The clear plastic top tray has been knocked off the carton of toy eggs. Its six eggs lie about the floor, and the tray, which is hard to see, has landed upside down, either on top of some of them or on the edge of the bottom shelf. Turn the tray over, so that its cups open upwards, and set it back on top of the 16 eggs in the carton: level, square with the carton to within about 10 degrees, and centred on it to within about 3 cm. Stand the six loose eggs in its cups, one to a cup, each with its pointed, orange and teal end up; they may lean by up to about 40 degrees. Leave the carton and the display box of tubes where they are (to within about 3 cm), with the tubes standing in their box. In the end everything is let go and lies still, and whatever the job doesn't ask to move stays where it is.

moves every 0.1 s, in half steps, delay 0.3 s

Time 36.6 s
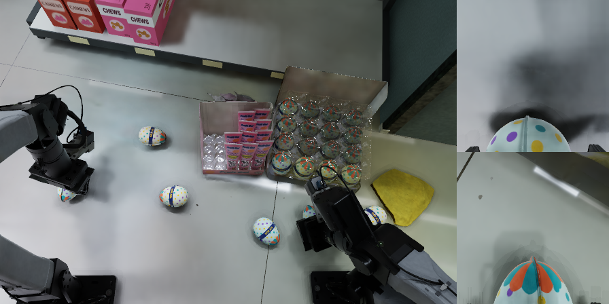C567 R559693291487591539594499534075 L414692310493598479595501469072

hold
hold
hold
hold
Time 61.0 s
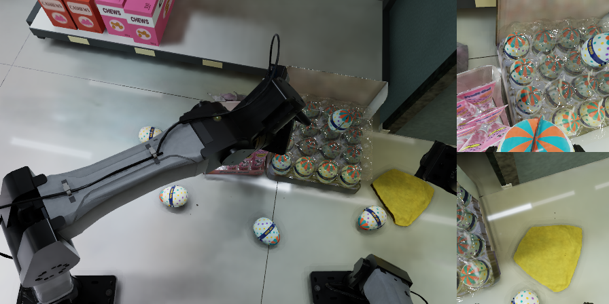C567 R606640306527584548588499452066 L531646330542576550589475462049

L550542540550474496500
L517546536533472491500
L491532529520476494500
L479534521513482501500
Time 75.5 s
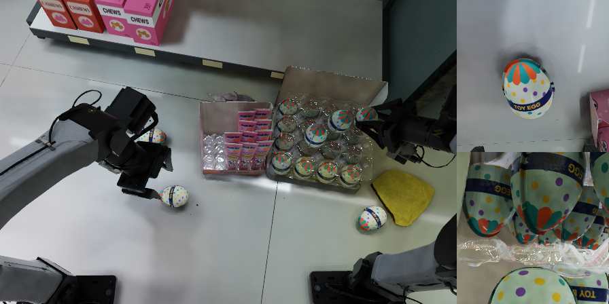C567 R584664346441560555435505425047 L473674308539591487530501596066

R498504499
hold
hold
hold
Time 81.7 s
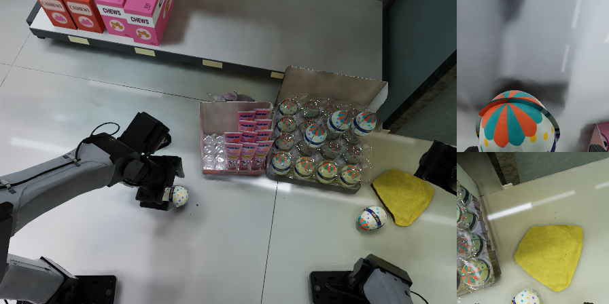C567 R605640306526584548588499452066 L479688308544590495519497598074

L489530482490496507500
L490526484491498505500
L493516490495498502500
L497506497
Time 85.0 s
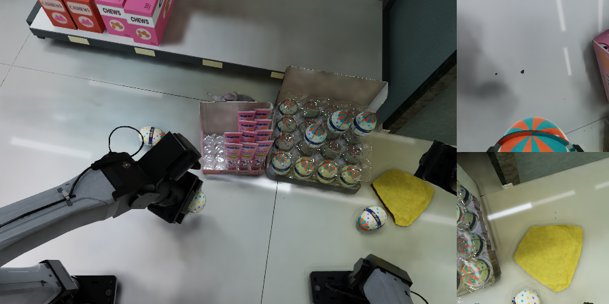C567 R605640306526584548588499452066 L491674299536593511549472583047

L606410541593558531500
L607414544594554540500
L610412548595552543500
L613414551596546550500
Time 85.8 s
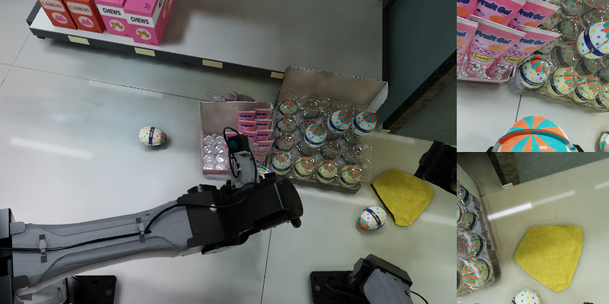C567 R605640306526584548588499452066 L528656304535571561590456499047

L579512597572486545500
L551528582552480530500
L528534563536480523500
L506520545523484513500
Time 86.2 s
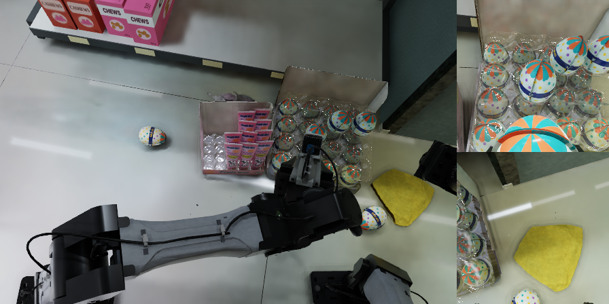C567 R605640306526584548588499452066 L550656315529547583596483476047

L502502529515490505500
L499496517511494500500
L499506513508494501500
L495512511506496505500
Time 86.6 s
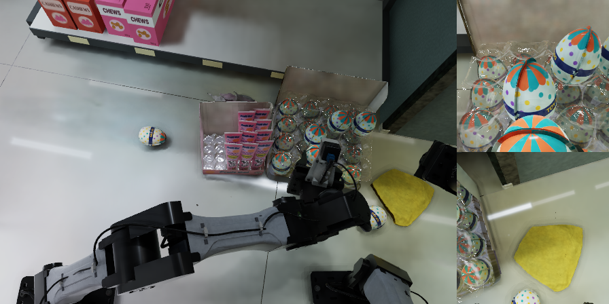C567 R605640306526584548588499452066 L556667323520535592598498480047

L493514510505496509500
L492506507503496508500
L492500507504496506500
L494500508504496506500
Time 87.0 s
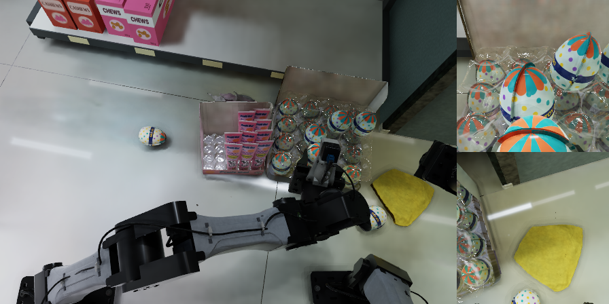C567 R605640306526584548588499452066 L557668324520532593598496481047

L494500508504496506500
L494500508
L497498507
L500494504
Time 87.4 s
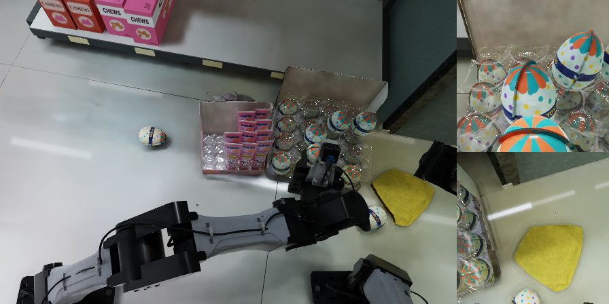C567 R605640306526584548588499452066 L557668324519531593598496481047

L501494503
L502494501
L504494502
L504494502
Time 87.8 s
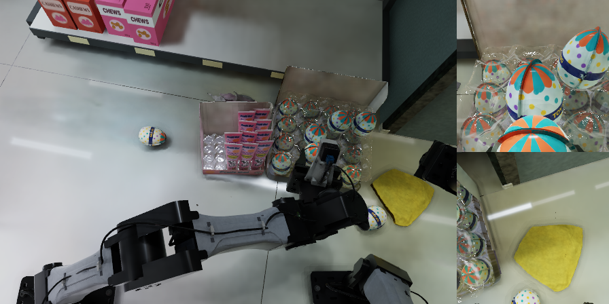C567 R605640306526584548588499452066 L556669325517531594598500482047

L504494502
L502496501
L502496501
L503496499
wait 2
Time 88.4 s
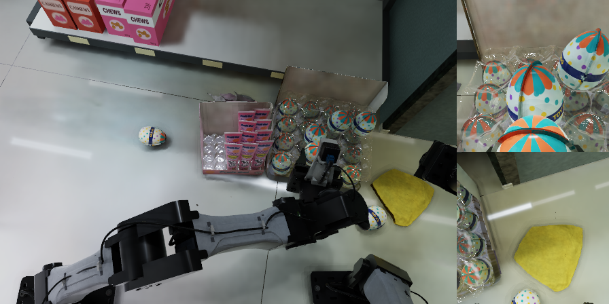C567 R605640306526584548588499452066 L556669325517531594598500483047

hold
hold
R500500500500500500508 L500500500498502499520
R500500500500500500508 L500500500498502499520
L500500500498502499511
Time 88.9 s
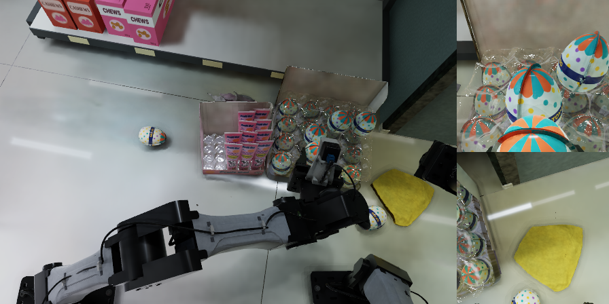C567 R605640306526584548588499452066 L556668325517530594598499483047

hold
hold
hold
hold
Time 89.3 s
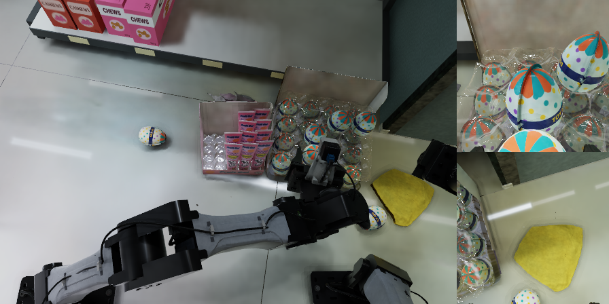C567 R605640306526584548588499452074 L556668325517530594598499483066

hold
hold
hold
L497482483
L496466465
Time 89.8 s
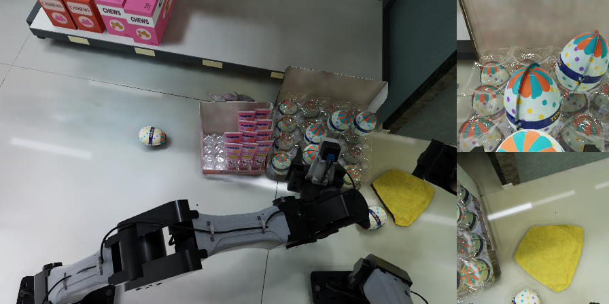C567 R605640306526584548588499452074 L556668325518531593598499482066

R493508497497506501500 L487430446500502504500
R485516493495512502500 L481392430501506503500
R475530487490524502500 L447376417493522521500
R472540479488536501500 L410380413484536541500
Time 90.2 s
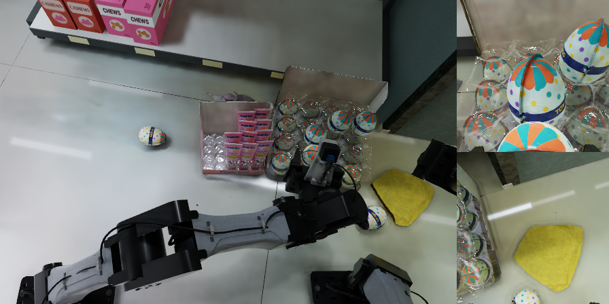C567 R605640306526584548588499453074 L555670324516534593598504481066

R468548473488546497500 L378408421470548546500
R468552468490554493500 L369434426461554542500
R470554464494560489500 L364462423454556534500
R475552467498562484500 L364478421450558528500
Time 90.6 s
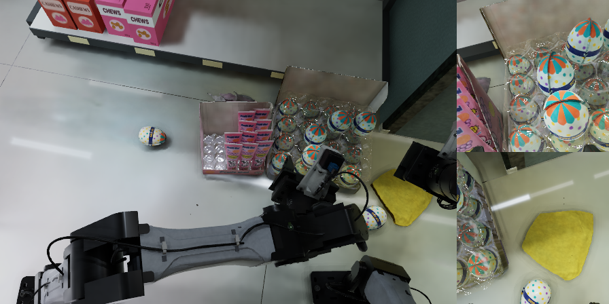C567 R598646305527587541586498449074 L542654312519544588593521469066

R476554470507560479500 L364486423451554517500
R475554473513558475500 L363488419451554511500
R475556473520556474500 L363490414454552504500
R475556473529554474500 L366490413457550498500
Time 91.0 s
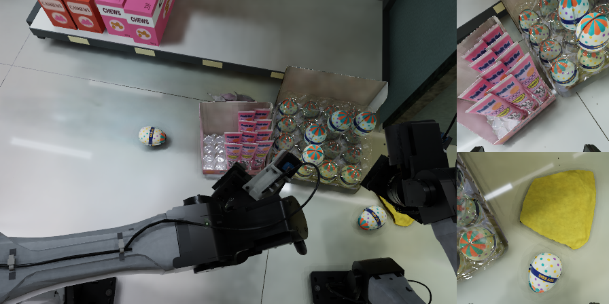C567 R589656299537589528575489435074 L516645301528568568576528441066

R487558475536548479500 L381492418463542494500
R499562478541542483500 L397494423468538492500
R516550494535532490500 L428500437477530492500
R525538507525524494500 L449504448484526493500
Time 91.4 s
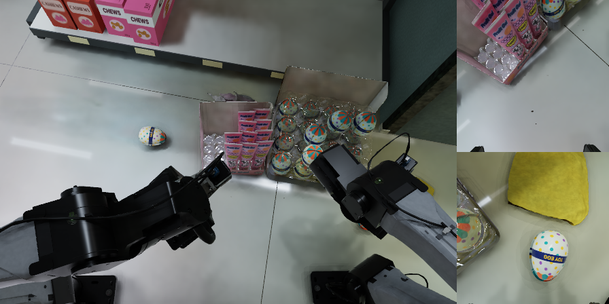C567 R581668294552582522561482423074 L489641290537582544562514422066

R524516511516514494500 L478508466488518497500
R521504507508506493500 L494512480491514500500
R515496505505502494500 L503512488495510502500
R513496506503502493500 L501512492497506503500
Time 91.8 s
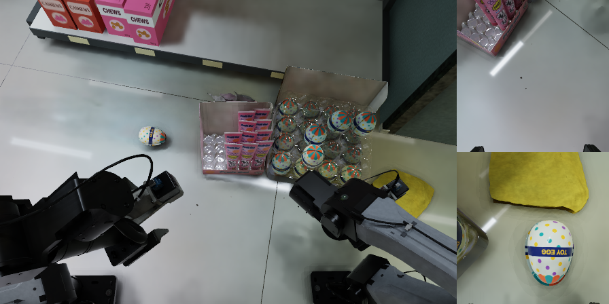C567 R581677292558578525549491413074 L475638282545583531553503415066

R511494505503502493500 L501512494497504503500
R509494504502502495500 L501512494
R506496505 L501508494
R505498504 L500506496
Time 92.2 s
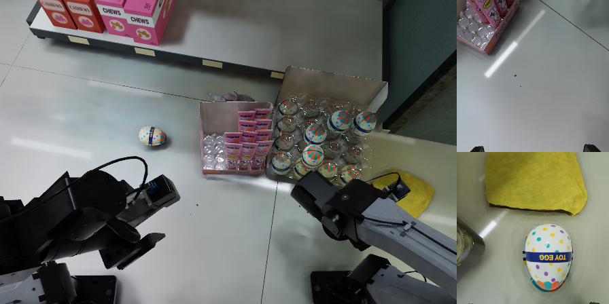C567 R582678292559577525548492412074 L475638281547584528550501413066

L501504498
hold
hold
hold
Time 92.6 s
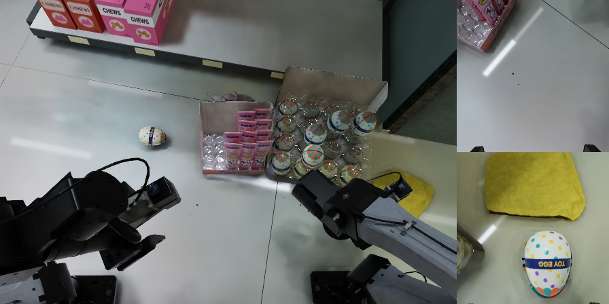C567 R584677292561575525547492412074 L475639280547584527549500413066

hold
R508516497510498492500
R516532494519498482500
R535552491528500471500
R546558496535504465500
R550544501532504468500
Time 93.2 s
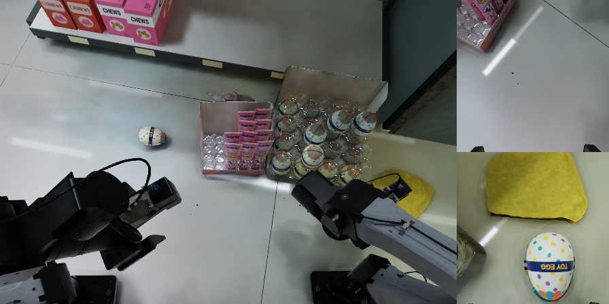C567 R584679292562573528547493412074 L475640280547584526549500413066

R550528507526504472500
R536514512521502479500
R533508509512500479500
R523502504507498485500
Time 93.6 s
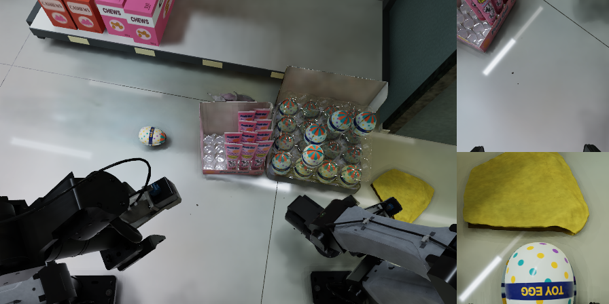C567 R590690292572559536546499411074 L475640280546585526549500413066

R513496499500498489500
R507494499499498493500
R504496500
R503498499
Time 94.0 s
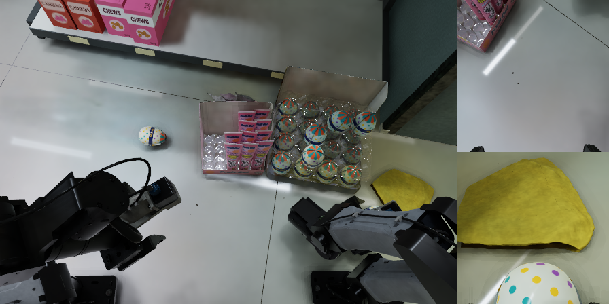C567 R594693293577551539544503410074 L475640280546585526549500413066

hold
hold
hold
hold
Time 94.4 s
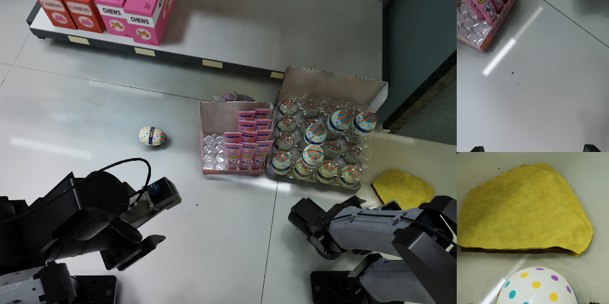C567 R595692294578549540545502411074 L475640280546585526549500413066

R501500498498498499494
R501500498498498499494
R501500498498498499488
R500500500500500500488
R500500500500500500488
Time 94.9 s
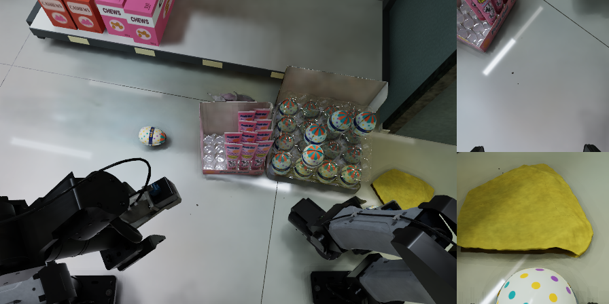C567 R595692294578549540545501411071 L475640280546585526549500413066

R500500500502500501488
R500500500502500501488
R500500500502500501488
R497500501502500501488
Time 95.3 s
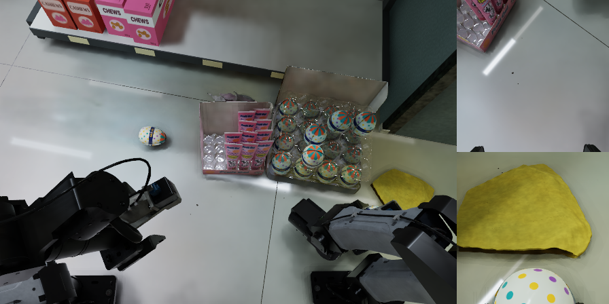C567 R595692293578549540545500411052 L475640280546585526549500413066

R499498502502500501494
R499500502502502501494
R499500502502500501494
R499500502502500501504
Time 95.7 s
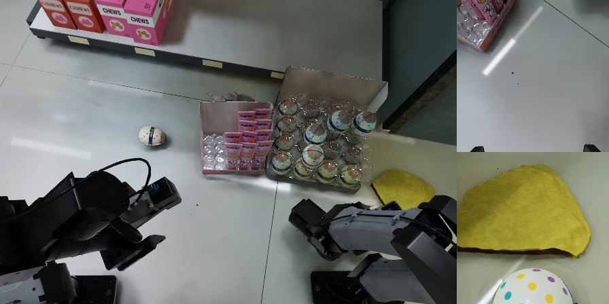C567 R595692293578548540545500411047 L475640280546585526549500413066

R499498502
R499500502
R494488499
R490474498
R477452503500502509500
R462436511501506518500
R443424520500524548500
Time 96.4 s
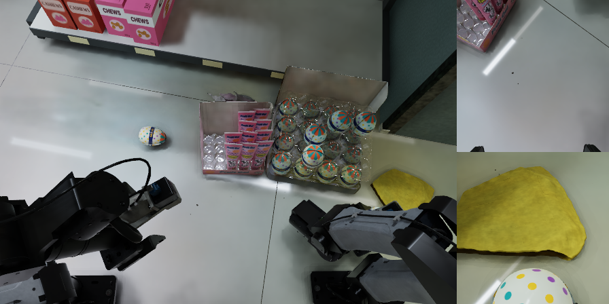C567 R596691292579547539546497411047 L475640280546585526549500413066

R430418523498542573500
R424424532497550593500
R424436532492546600500
R425450539489538602500
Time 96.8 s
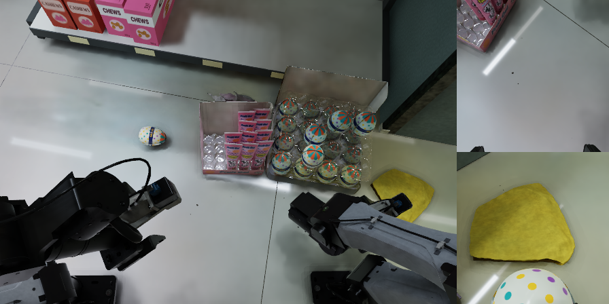C567 R592678293577555533540500408047 L475640280546585526549500413066

R421456550492532606500
R417462561493526609500
R414466569494522611500
R414474573495518612500
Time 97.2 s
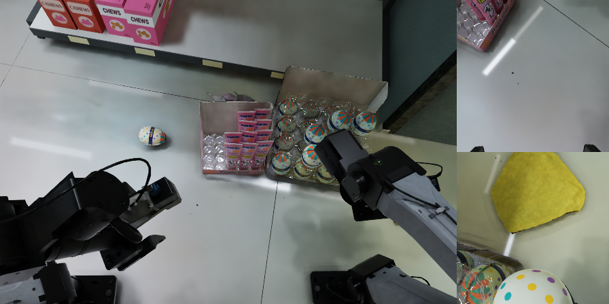C567 R583665301549586517506516401047 L475640280546585526549500413066

R414476578499516614500
R420494569502510602500
R427506566505508590500
R441516544507502562500
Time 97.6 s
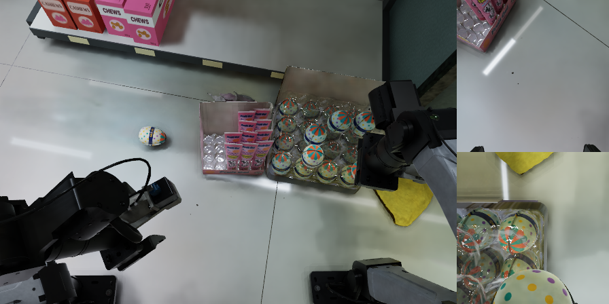C567 R576660311504600509478510403047 L475640280546585526549500413066

R454524523505498542500
R469530506501496527500
R479536502500496520500
R484524502500496515500
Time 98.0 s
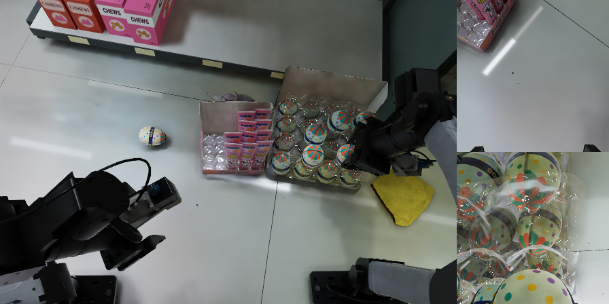C567 R569663320470594512468502405047 L475640280546585526549500413066

R486512502499496513500
R487502505501496512500
R489502506502496510500
R489500506502496510500
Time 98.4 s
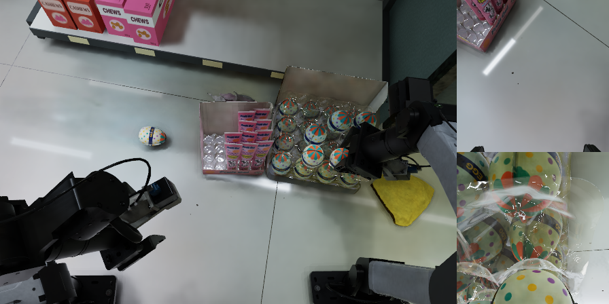C567 R568668320465593512469500405047 L475640280546585526549500413066

R488500503500496509500
R490500502500498509500
R493500501499498506500
hold
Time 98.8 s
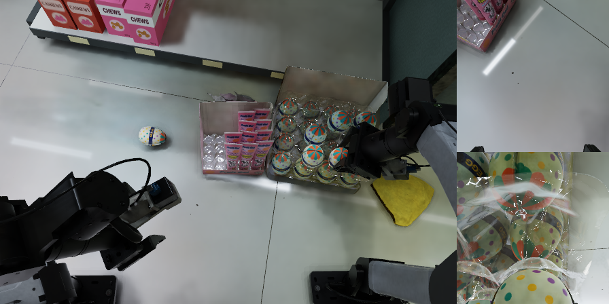C567 R567668320463592512469500405047 L475640280546585526549500413066

hold
hold
hold
hold
